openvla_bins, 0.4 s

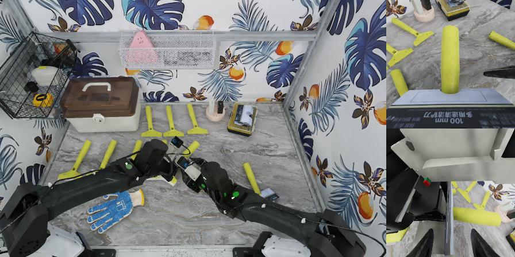R -19 133 805, -57 -33 75, 62 -78 12, 50. L -59 126 837, 52 -1 86, 73 53 -43, 23. Camera 883, 0 -63 -78

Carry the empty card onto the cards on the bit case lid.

127 127 125 129 128 128 0 128 128 128 128 128 128 0
